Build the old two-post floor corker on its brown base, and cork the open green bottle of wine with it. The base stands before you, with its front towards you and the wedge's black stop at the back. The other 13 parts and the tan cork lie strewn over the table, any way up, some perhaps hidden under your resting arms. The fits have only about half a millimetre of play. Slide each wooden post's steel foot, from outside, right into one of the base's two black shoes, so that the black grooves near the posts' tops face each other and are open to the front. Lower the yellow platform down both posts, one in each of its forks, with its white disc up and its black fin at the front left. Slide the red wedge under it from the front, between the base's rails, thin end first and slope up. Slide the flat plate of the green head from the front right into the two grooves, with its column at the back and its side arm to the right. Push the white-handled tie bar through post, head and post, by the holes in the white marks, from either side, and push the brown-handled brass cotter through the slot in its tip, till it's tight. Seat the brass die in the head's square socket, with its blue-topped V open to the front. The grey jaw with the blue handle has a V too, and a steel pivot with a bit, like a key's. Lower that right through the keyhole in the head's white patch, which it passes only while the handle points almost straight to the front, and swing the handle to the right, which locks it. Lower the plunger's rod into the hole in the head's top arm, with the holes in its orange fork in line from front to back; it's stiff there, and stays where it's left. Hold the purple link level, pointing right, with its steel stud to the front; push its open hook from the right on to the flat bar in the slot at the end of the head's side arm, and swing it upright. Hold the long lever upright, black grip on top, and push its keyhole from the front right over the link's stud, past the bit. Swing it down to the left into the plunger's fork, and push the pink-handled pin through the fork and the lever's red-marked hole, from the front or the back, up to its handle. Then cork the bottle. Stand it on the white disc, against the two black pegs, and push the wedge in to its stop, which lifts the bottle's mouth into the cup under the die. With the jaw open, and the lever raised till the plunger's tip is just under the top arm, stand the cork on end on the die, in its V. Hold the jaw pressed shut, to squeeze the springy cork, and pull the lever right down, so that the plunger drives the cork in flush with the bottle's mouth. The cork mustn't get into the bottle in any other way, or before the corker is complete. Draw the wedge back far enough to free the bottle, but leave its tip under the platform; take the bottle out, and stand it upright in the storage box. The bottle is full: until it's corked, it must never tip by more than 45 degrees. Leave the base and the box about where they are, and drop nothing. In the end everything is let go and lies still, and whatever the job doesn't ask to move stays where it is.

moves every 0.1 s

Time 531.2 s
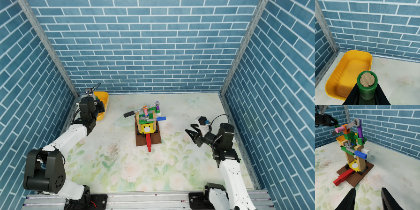C550 R538673354431527567570502572041 L408671403483533593598498519023

L479480531509507502490
L482482534509506502490
L485484538508506501490
L480484545508504501490
L484485535507504501490
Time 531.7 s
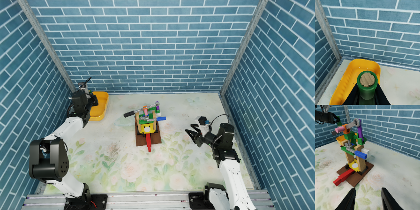C550 R538673354431527567570502572041 L398669414482530594598497520023

L488491536507504502490
L492496540507505502490
L492501548507505502490
L488512545506504502490
L487518539505503502490
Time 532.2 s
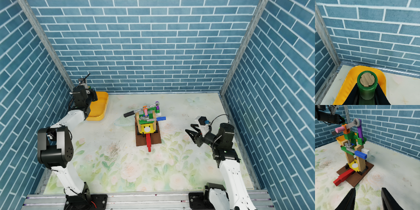C550 R538673354431527567570502572041 L393675426482530594598498520023

L490512529506503502490
L492512523506504502490
L492513520507504502490
L492515518507504502490
L492520515505504502490
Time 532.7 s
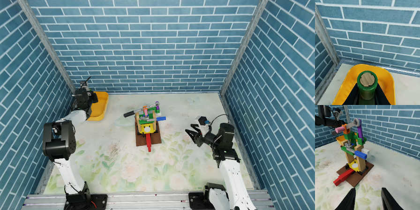C550 R538673354431527567570502572041 L389685431481531593598498521023

L494520512504504502490
L496519510504504501490
L498520508504504501490
L499522507504504501490
L499523506504504501490
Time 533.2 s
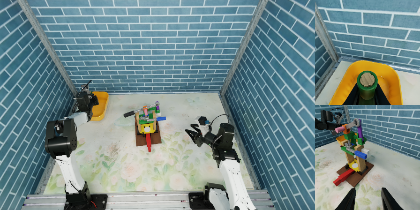C550 R538673354431527567570502572041 L388692432481531593598498521023

L499522506504504501490
L499515506504504501490
L499513506504504501490
L499512506504504501490
L499514506504503501490
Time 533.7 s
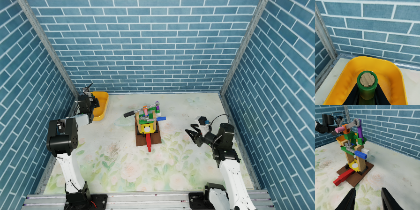C550 R538673354431527567570502572041 L388697432481530593598498521023

L500513505503503501490
L500513505502503501490
L500512505503503501490
L499513505503503501490
L500515505502503501490
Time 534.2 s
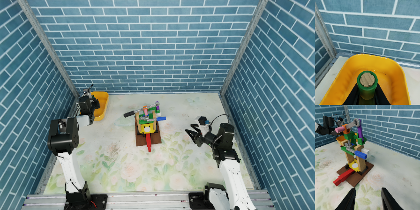C550 R538673354431527567570502572041 L388700432481530593598498521023

L500515504502503501490
L500511504502503501490
L500508505503503501490
L499506505503503501490
L500506505503503501490
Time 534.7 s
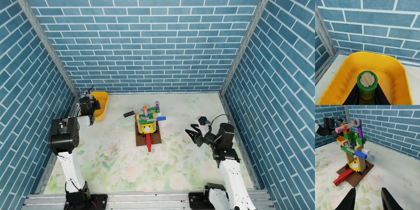C550 R538673354431527567570502572041 L388702432481531593598498521023

L500506505503503501490
L500507505502503501490
L500506504502503501490
L500502503502503501490
L500496502502502501490
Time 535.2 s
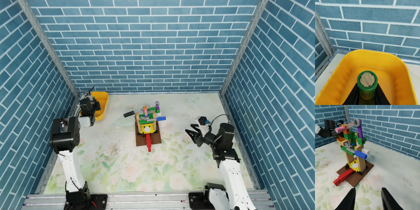C550 R538673354431527567570502572041 L388705432483530594598498519023

L500494502
L501496501
L500498501
L500498501
L500498500
L499498500
L499498500
L500498500
L500498500
L499498500
L500498500
L500498500
L500501501
L500504501
L500504501
L500506500
L500508500
L500510500
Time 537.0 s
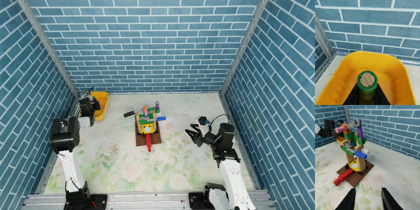C550 R538673354431527567570502572041 L388704433484529594598499517023

L500512500
L500512500
L500512500
L500510499
L500509499
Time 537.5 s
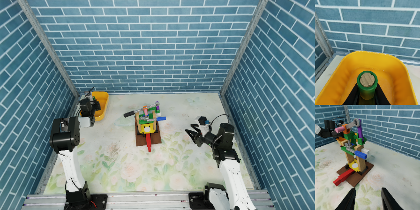C550 R538673354431527567570502572041 L388705433484528595598499517023

L500509499
L500509499
L500509499
L500508499
L500505499
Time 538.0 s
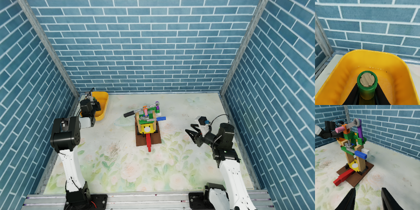C550 R538673354431527567570502572041 L388706433484528595598499517023

L500503499
L501502499
L501502499
L501502499
L501502499
L501502499
L501502499
L501502499
L501502499
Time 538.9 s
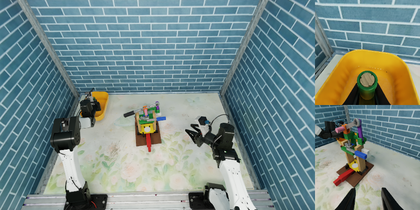C550 R538673354431527567570502572041 L388706433484528595598499517023

L500502499
L500500500
L500499500500500500490
L500499500500500500526
L500499500500500500526
L500499500500500500522
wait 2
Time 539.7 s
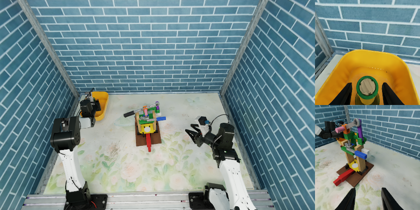C550 R538673354431527567570502572041 L388706433484528595598499517047

hold
L501495498
L501491495
L501488493
L501482492
L502470490
L502462488
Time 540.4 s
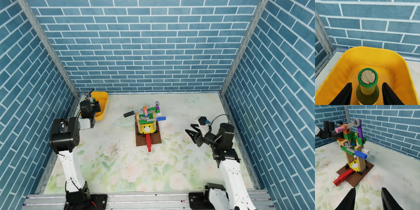C550 R538673354431527567570502572041 L388706430484529594598499518047

L503461486
L503463485
L503468484
L503471484
L502479488
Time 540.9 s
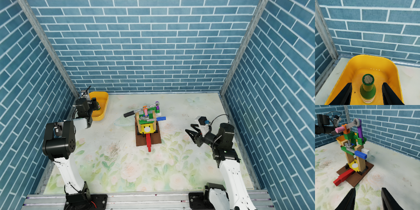C550 R538673354431527567570502572041 L389694425484527595598498517047

L501486492
L500493495
L500497496
L500495497
L500494497
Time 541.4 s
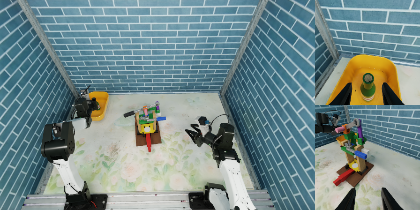C550 R538673354431527567570502572041 L389693424484528595598499517047

L500493498
L500493499
L500495500
hold
hold
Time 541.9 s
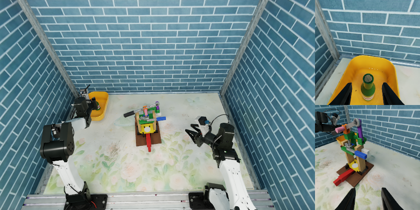C550 R538673354431527567570502572041 L389691423484528595598499517047

hold
hold
hold
hold
hold
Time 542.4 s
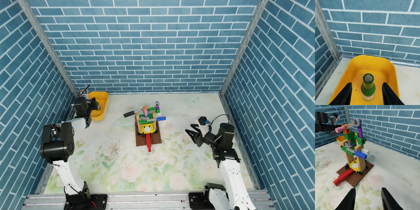C550 R538673354431527567570502572041 L389691423484528595598499518047

hold
hold
hold
hold
hold
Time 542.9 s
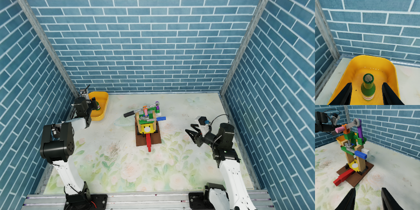C550 R538673354431527567570502572041 L389691423483528595598499518047

hold
hold
hold
hold
hold
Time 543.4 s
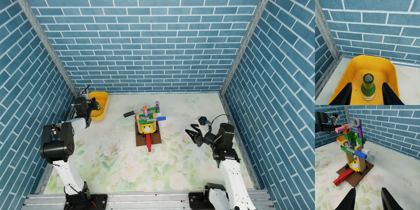C550 R538673354431527567570502572041 L389691423483528595598499518047

done
